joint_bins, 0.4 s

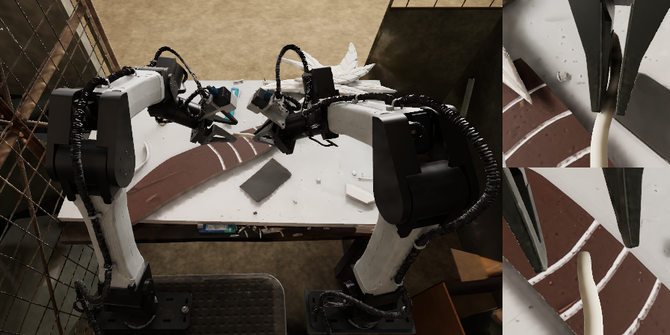R joints 12 101 62 -19 -47 -48, 366 -19 108, 21 79 -58, 96 -26 -1, 10. L joints -5 114 83 -50 59 86, 380 44 113, 1 -86 -52, -99 5 -10, 46. Camera -117 -8 705, 55 1 -84, 0 -100 -1

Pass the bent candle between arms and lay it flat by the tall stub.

128 128 128 128 128 129 10 126 132 129 129 126 131 111
